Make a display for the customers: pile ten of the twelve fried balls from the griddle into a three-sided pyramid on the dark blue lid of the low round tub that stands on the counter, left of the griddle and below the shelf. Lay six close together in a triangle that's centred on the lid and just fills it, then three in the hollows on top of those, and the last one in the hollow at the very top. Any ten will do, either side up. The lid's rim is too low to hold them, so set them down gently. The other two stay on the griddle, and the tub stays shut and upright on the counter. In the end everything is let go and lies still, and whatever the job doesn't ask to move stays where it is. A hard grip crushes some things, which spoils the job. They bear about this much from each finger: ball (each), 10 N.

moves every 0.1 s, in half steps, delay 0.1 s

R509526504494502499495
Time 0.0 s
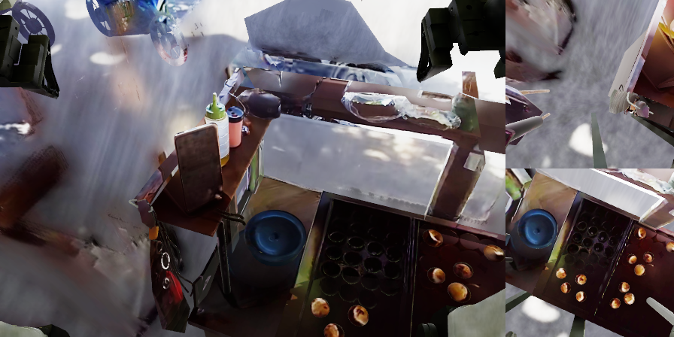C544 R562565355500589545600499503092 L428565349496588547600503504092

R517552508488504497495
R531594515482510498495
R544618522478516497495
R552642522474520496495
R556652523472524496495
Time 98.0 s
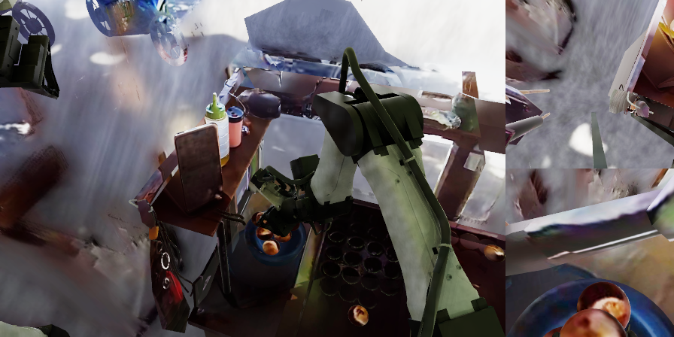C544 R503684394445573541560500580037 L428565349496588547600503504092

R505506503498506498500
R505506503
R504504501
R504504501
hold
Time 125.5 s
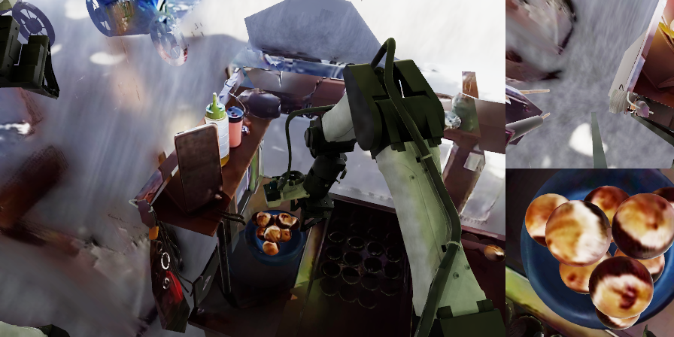C544 R525681389468595493480500598058 L428565349496588547600503504092

R564518478495586503500
R545530490491610504500
R537532490486624507500
R551526493492632510500
R568524489493638513500
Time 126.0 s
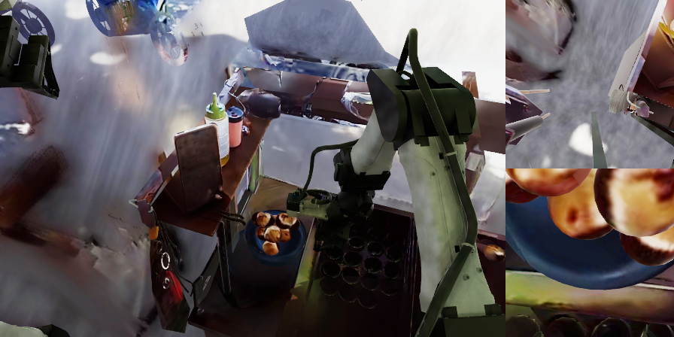C544 R535690383468594513533498594058 L428565349496588547600503504092

R597520479498640510500
R614516474503640507500
R635512463508640502500
R650512454511638498500
R660516437512638494500
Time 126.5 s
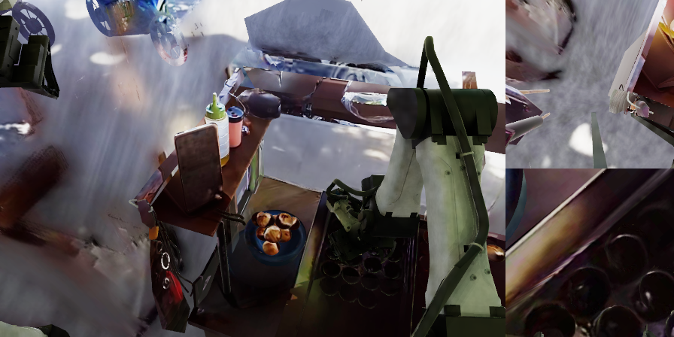C544 R552692380486588545592495538058 L428565349496588547600503504092

R661516423512636492500
R658506415516636491500
R657496412521636490500
R652490405523636489500
R649484400528636486500
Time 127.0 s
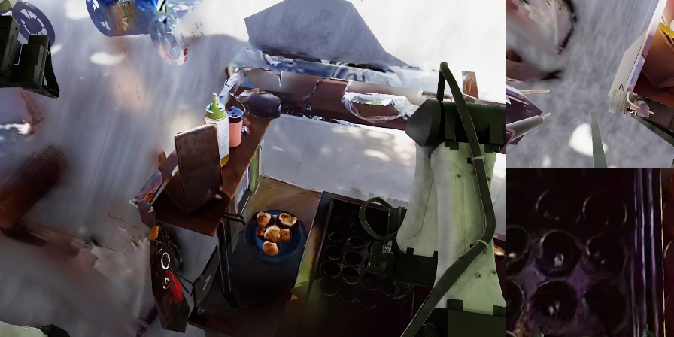C544 R577694368529581551591493459058 L428565349496588547600503504092

R637486408529622482500
R626494411525610479500
R601506434517584479500
R581514457515562481500
R558504480510538484500
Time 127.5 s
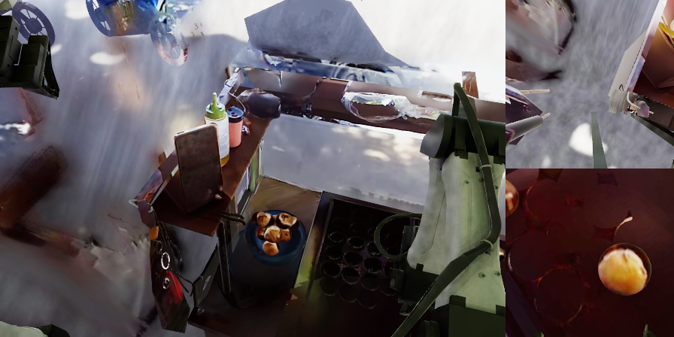C544 R597695355562572531547497412058 L428565349496588547600503504092

R539498482505524489500
R527488490502516490500
R524490493502512490500
R522490493502512490500
R522490493500510490500
